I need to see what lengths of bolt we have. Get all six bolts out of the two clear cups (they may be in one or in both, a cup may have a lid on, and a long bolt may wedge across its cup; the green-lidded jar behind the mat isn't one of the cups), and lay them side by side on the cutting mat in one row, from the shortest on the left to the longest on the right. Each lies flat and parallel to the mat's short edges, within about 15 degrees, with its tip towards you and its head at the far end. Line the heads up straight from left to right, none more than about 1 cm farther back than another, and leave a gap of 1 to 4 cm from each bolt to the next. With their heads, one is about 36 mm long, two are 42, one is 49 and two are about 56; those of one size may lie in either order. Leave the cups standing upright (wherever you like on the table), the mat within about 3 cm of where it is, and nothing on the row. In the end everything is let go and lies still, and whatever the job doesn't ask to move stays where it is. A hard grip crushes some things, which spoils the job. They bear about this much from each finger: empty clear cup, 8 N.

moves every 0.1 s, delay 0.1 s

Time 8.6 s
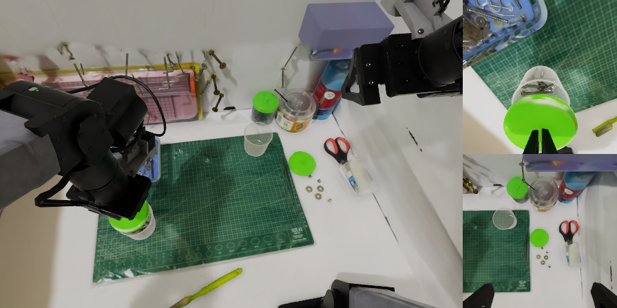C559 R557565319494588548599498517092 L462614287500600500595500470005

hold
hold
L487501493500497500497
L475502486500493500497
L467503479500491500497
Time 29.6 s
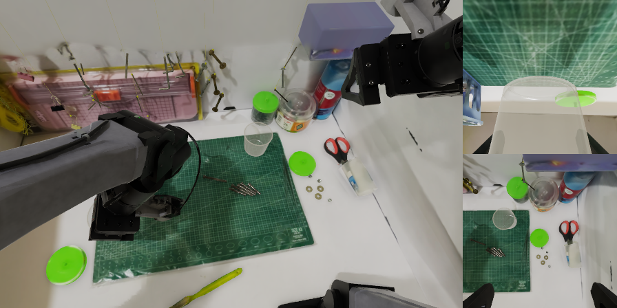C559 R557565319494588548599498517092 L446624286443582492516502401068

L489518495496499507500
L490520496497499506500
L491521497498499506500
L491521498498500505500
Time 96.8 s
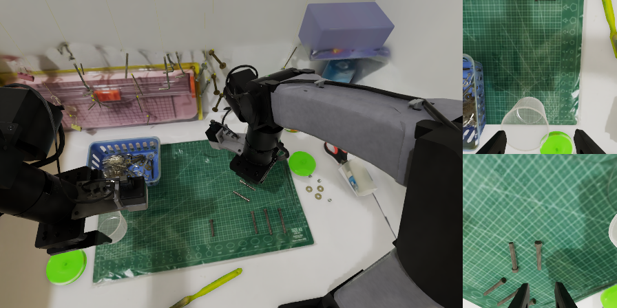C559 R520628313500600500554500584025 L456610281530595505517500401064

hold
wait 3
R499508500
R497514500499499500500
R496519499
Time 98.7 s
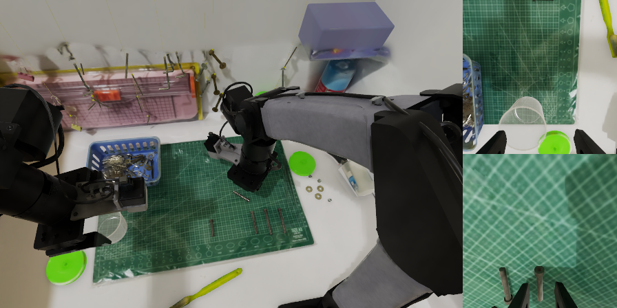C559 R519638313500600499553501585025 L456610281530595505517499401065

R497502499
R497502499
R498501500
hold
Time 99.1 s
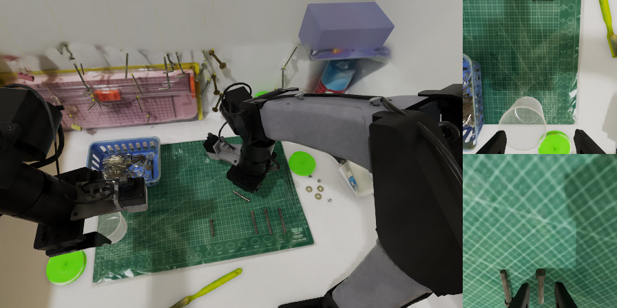C559 R519638312500600500552500585025 L456610281530595505517499401065

hold
hold
R500502499500500500474
R500504500500500500474
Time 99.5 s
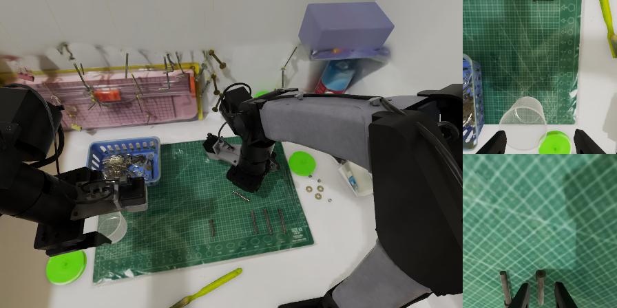C559 R519639313500600500552500585017 L456610281530595505517500401065

R500503500500500500492
R500503499
R501503499
R501503499
R500498499
R500494500
R499482501
R499471502
R499472502
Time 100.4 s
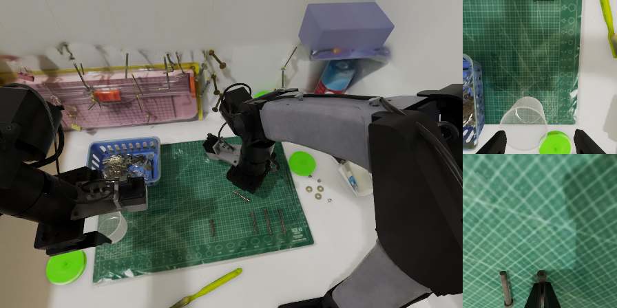C559 R519638313500600500552500585005 L456610281530595505517500401065

R499476501
R501481498
R501483499
R500483500
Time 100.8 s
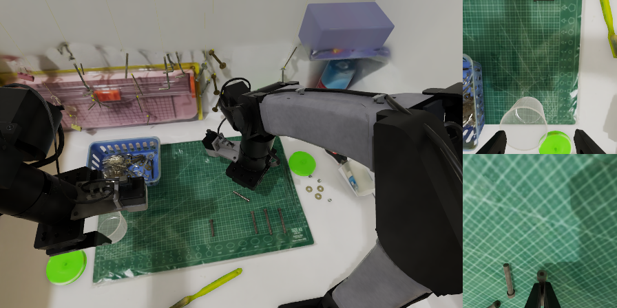C559 R519636313501600498552501585005 L456610281530595505517500401065

R499483501
R499484502
R499488502
R500495500
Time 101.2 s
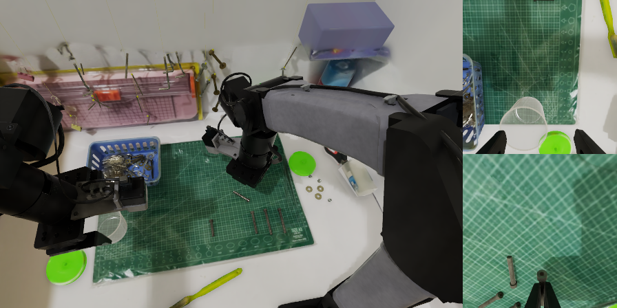C559 R518632313500600500552500585005 L456610281530595505517500401065

hold
hold
hold
hold
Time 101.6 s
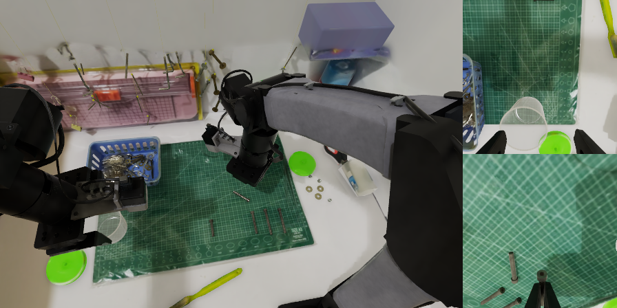C559 R518631313500600500552500585005 L456610281530595505517500401065

R496502492500509500496
R493503483500517500496
R491504476500524500496
R492505472500529500496
R492506474500532500496
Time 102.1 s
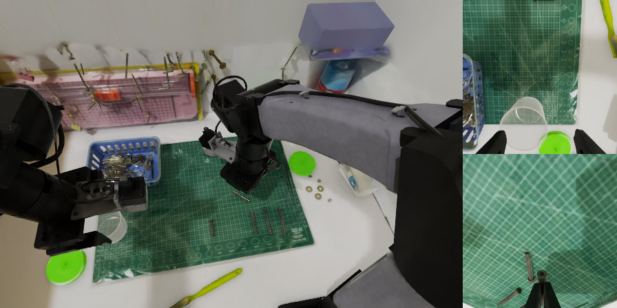C559 R516631308500600499561500580005 L456610281530595505517500401065

R491506475500533500496
R490507475501534500496
R490507475501534501496
R493506484501527501496
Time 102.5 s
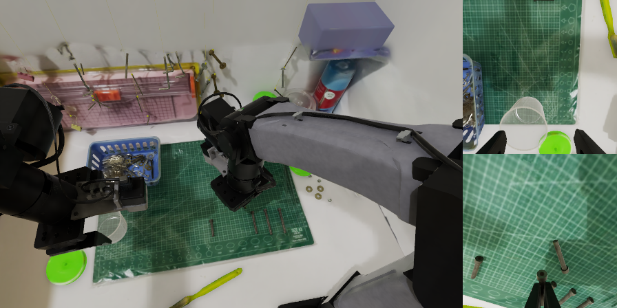C559 R512632297502600498581500559005 L456610281530595505517500401065

R493506488502526502496
R493506490502524502496
R492507487502523502496
R493506492502518502496
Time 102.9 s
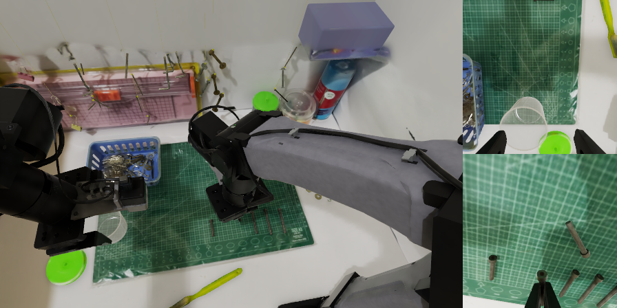C559 R511632292502600498591499542005 L456610281530595505517500401065

R494506494502516502496
R495506495502515502496
R495506493501514502496
R495506493501514502496
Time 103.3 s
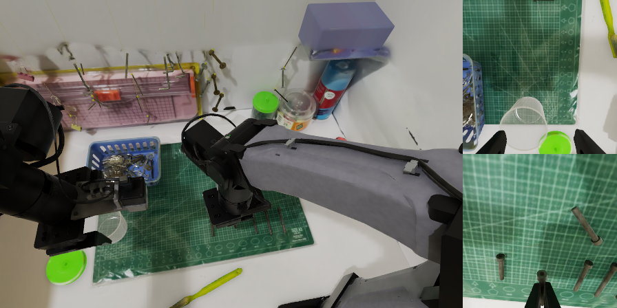C559 R509632290502600498595499531005 L456610281530595505517500401065

R495506494501513502496
R495506493501513502496
R496505496501510502496
R497505498501508502496
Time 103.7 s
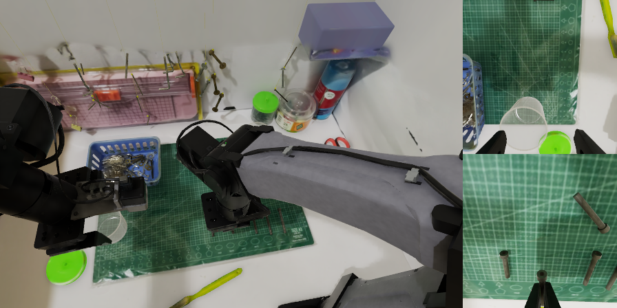C559 R508633287502600498597498523005 L456610281530595505517500401065

R498505500501506502496
R498505500501505502496
R498505500501504502496
R498505500501503502496
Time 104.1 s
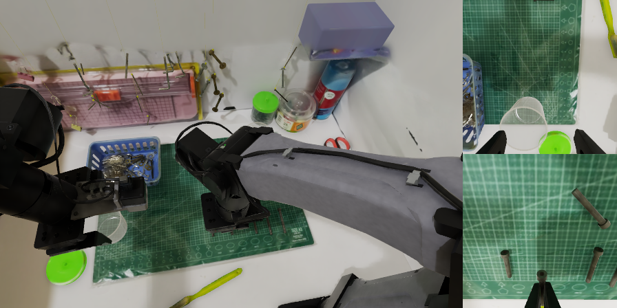C559 R508633287502600499598498520005 L456610281530595505517500401065

R498504500
R497503501
R498501501
hold
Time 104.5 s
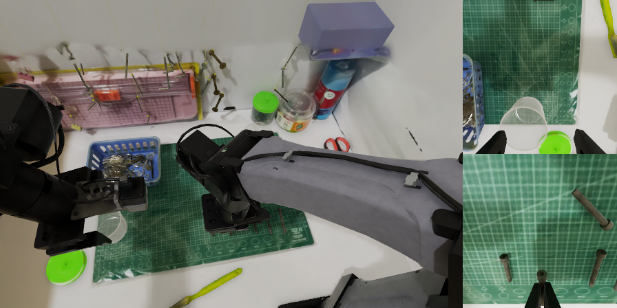C559 R508634288501600500598499518005 L456610281530595505517500401065

hold
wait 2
R499504501
R498507502
R497509502
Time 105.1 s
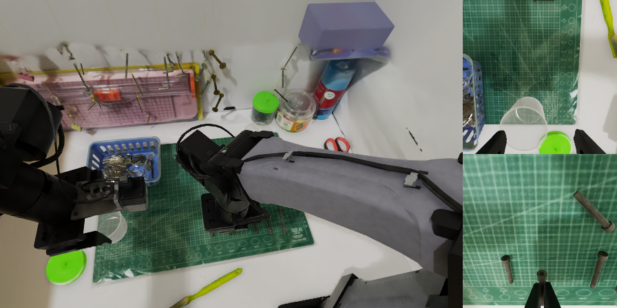C559 R508634288500600500598500517005 L456610281530595505517500401065

R497511502
R497513502
R497516502
R498515501498500497496
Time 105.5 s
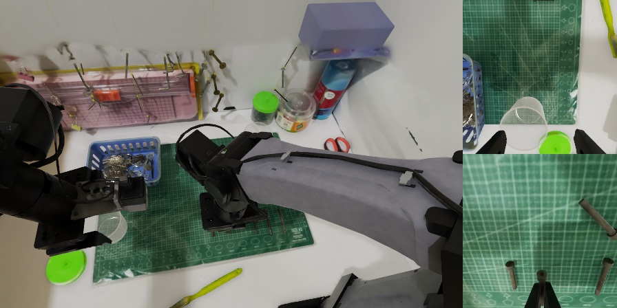C559 R507635289499600501598501517005 L456610281530595505517500401065

R499512500
R500509499
R501507499
R501507499
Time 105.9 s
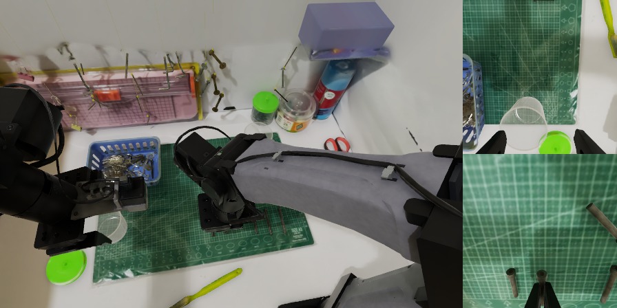C559 R506637289499600501598501518005 L456610281530595505517500401065

R501506499
R500504499
hold
hold
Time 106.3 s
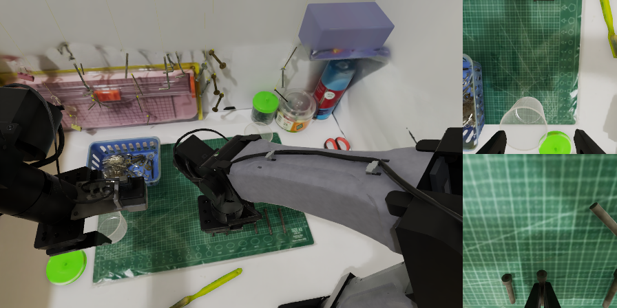C559 R506638289501600499598499517005 L456610281530595505517500401065

hold
hold
R499497501500500500518 L500500500500500500465
R499494502500500500518 L500500500500500500465
R498490503500500500513 L500500500500500500480
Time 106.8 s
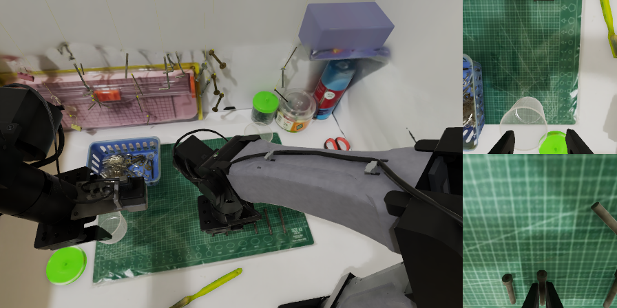C559 R506639289501600499598499517021 L456610281530595505517500401031

R497485503
R498480503
R501476500
R515473504
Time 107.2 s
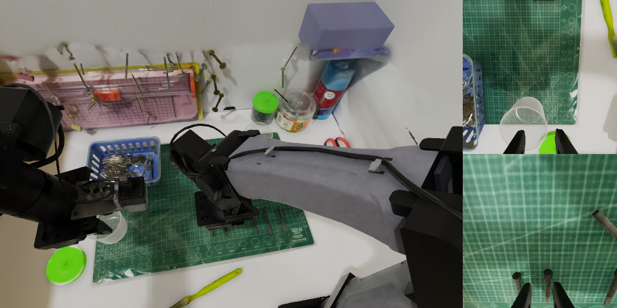C559 R504636290500600500598500517021 L456610281530595505517500401030

R527469510
R529471511
R532471514 L513504505500505502500
R533474514500496500500 L526509511499510504500
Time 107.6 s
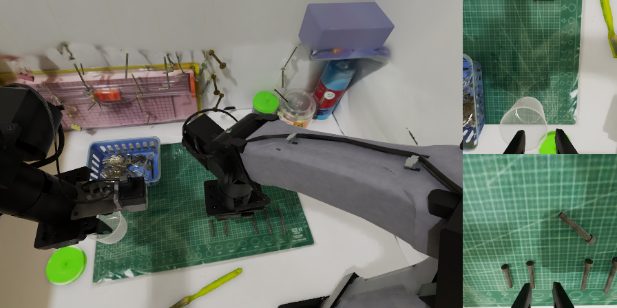C559 R510631293500600499599500514021 L456610281530595505517500401030

R536475515500496499500 L536512516500513506500
R539473517500495500500 L538512520501513507500
R539472518500494500500 L537511521503511507500
R538473517500494500500 L534510521503510507500
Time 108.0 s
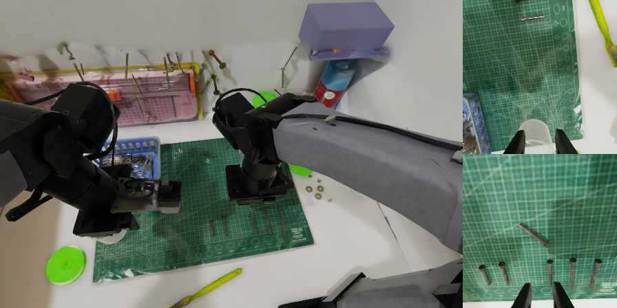C559 R520627299500600499599500512021 L468614284526597497501497400030

R537474515500494500500 L534512521504511508500
R536474513500493500500 L534512521504511508500
R536474513500493500500 L536513521504512508500
R536473514500494500500 L536513521504512508500
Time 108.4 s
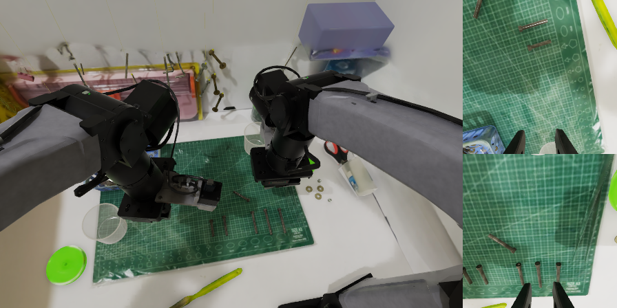C559 R531622306500600499599500512021 L480617290519598495486498401030

R536474513500494499500 L536513521504513508500
R536476512499494499500 L536513520504513508500
R537478512498494499500 L536513519504514508500
R538480512497494499500 L535514518504514508500
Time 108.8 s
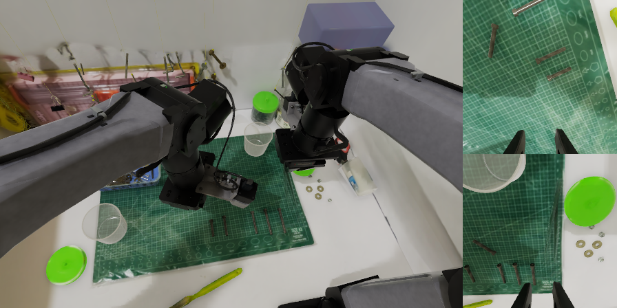C559 R542615314499600502599501512021 L495622298512599496472499404030

R535482510497494499500 L531513515504514508500
R525487504497494499500 L518510508502511507500
R514491497497494499500 L513509505502510507500
R507494494497494499500 L510508504501509508500
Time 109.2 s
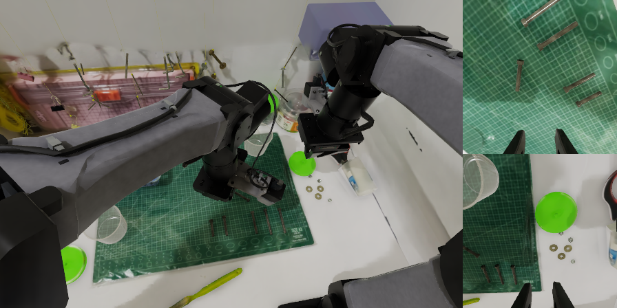C559 R550612318499600502599500514021 L505625303509600499461502408030

R505494494497496499500 L512508503501509508500
R505494495497497499500 L509509500499508508500
R505494496498497499500 L505509497499507508500
R505494496498498499500 L502508496498506508500
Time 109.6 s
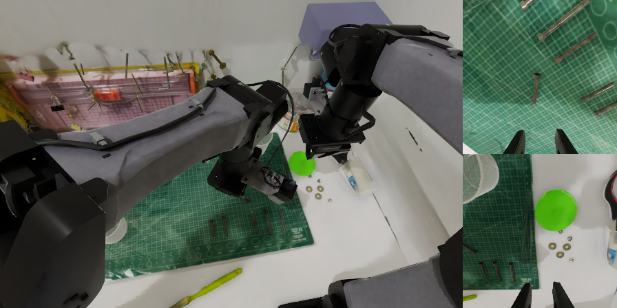C559 R550612318500600501599500516021 L510626306507600501456504410030

R505495496 L501507496499506507500
R504497497 L501507495498506507500
R503498498 L501507495498506507500
L501508496498506507500
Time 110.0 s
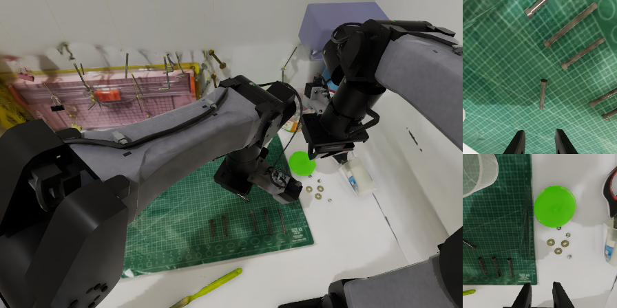C559 R551611317500600499598500517021 L513627307505600501453504412030

L498507494498505507500
L495507493498504507500
L494505492498503506500
L494505492498503506500
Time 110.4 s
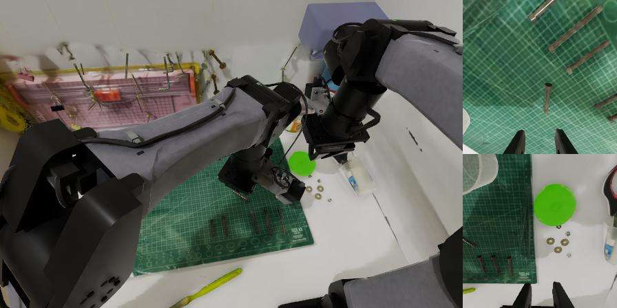C559 R551611316500600499598501518021 L514627308504600501451503413030

L494505493498502506500
L494505493498502506500
L495505494498502505500
L496503495499502503500
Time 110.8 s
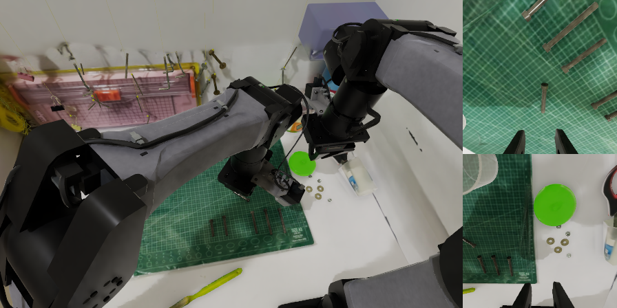C559 R551611316500600499598501518021 L514628306501600500449500414030

L497501498
hold
hold
hold
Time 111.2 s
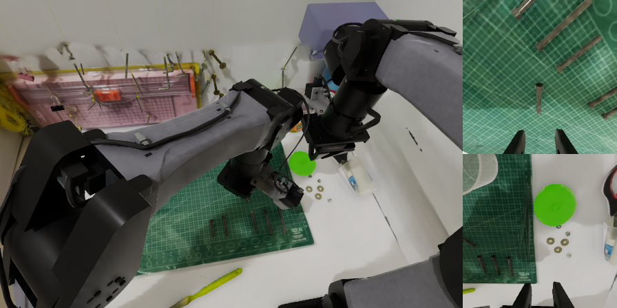C559 R551610316500600499598501518021 L513628306499600500448500414030

hold
R508500502 L502508498
R514500503 L504515498
R517500504 L506520497500501500500
R515500504 L507522499
R511501503500497500500 L507522501
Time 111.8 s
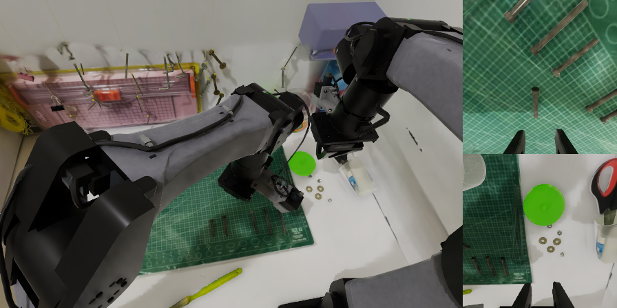C559 R556610317500600500599500515021 L514631305498600499447498415030

R509502502499496500500 L507519503501501499500
R506503501499497500500 L506516503
R503503501499497500500 L505515503
R500504500499497500500 L504516503
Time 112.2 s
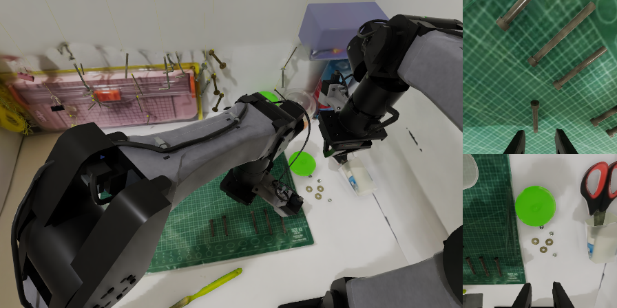C559 R559609318500600501599500516021 L514634305498600499447498416030

R500504500 L504517503
R500504500 L503516503
R500504500 L503513502
R500504500 L503510502
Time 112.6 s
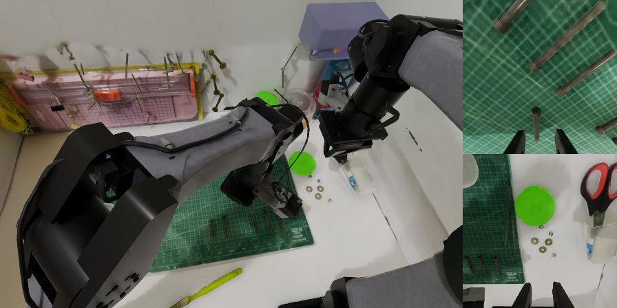C559 R559609318500600501599500517021 L515636305498600499446498416030

R499504501 L503508502
R500504500 L503508502
R500503500 L503508502
R500501500 L502507502
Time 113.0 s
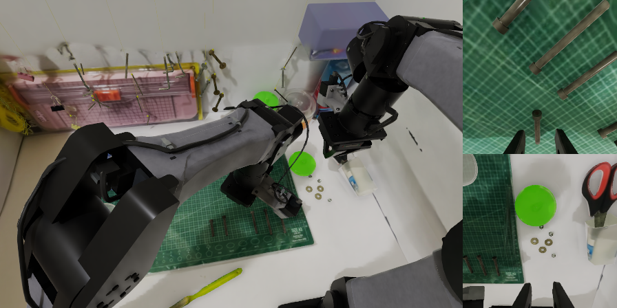C559 R559610318500600500598500518021 L515637305498600499446498416030

R500501500 L502505501
L501503501
hold
hold
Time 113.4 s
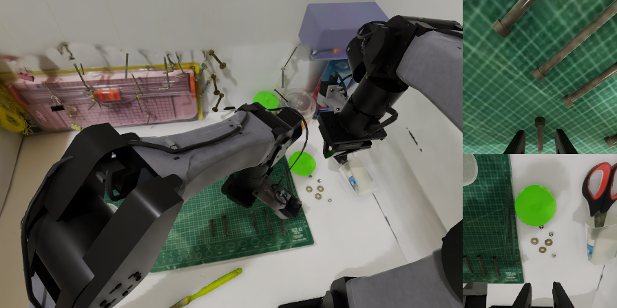C559 R559610318500600500598500518021 L515639305499600500446499416030

hold
hold
L499502499500500500471
L499504499500500500471
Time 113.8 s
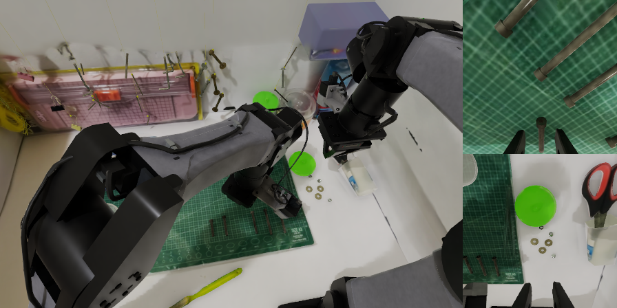C559 R559610318500600500598500518021 L515639305499600500446499416012

L500503500500500500489
L500502500
L500502500
L500502500
L501498501
L502493502
L502482502
L502470502
L502471502
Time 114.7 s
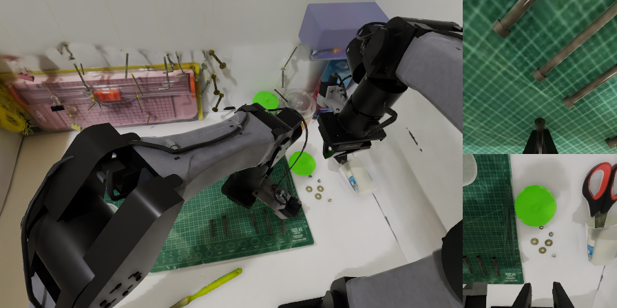C559 R559610318500600500598500518021 L516638306499600500446500416005

L500476500
L497483497
L497485497
L499485499
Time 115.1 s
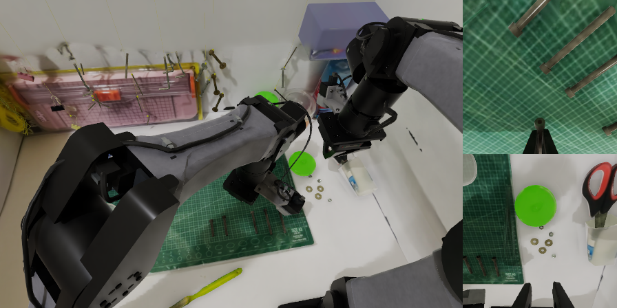C559 R559610318500600500598500518021 L516635306499600500446500416005

L499485499
L500486500
L501488501
L500491501
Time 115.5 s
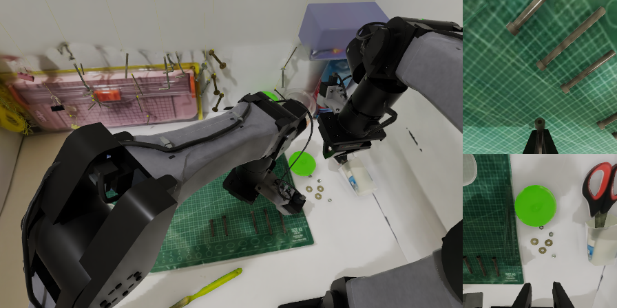C559 R559610318500600500598500518021 L516634305498600499446498416005

L501493501
L501494501
L501494502
L502494502
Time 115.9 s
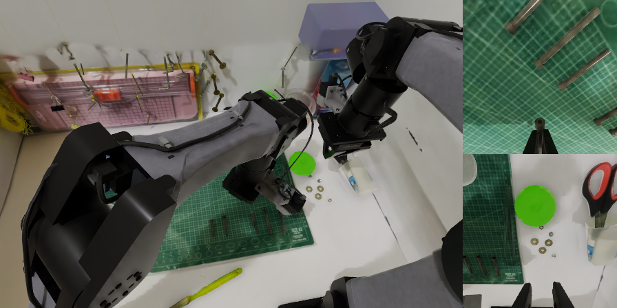C559 R559610318500600500598500518021 L515633305498600498446497416005

L501495502
L501495502
L501497501
hold
hold
